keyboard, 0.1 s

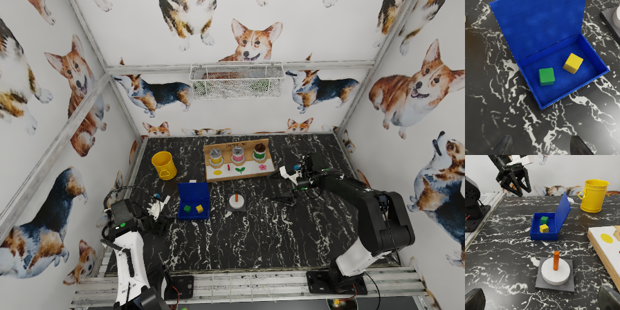R 141 706 423, -97 22 -6, -6 0 100, 90. L -262 769 334, 34 73 60, 89 -4 -46, 49. Camera 878, -1 77 64, 100 1 0

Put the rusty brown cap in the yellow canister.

-
